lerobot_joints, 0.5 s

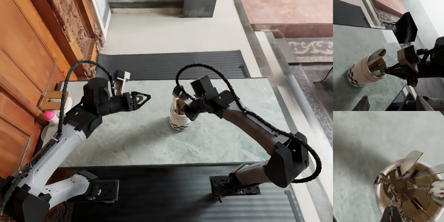R joints 32 81 67 -42 -11 -17, 293 -91 184, 36 44 -82, 79 -62 1, 5. L joints -27 64 57 -17 32 -37, 276 72 305, 45 -82 -34, -43 -54 72, 56. Camera -132 10 892, 51 -3 -86, -4 -100 1
{"right_j1.pos": 32.0, "right_j2.pos": 81.4, "right_j3.pos": 66.8, "right_j4.pos": -41.9, "right_j5.pos": -10.5, "right_j6.pos": -17.0, "right_grip.pos": 5, "left_j1.pos": -26.8, "left_j2.pos": 64.3, "left_j3.pos": 57.2, "left_j4.pos": -16.7, "left_j5.pos": 31.9, "left_j6.pos": -37.0, "left_grip.pos": 60}

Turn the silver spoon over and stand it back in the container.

{"right_j1.pos": 27.5, "right_j2.pos": 83.9, "right_j3.pos": 81.0, "right_j4.pos": -53.7, "right_j5.pos": -14.1, "right_j6.pos": -7.4, "right_grip.pos": 0, "left_j1.pos": -26.8, "left_j2.pos": 64.3, "left_j3.pos": 57.2, "left_j4.pos": -16.7, "left_j5.pos": 31.9, "left_j6.pos": -37.0, "left_grip.pos": 60}
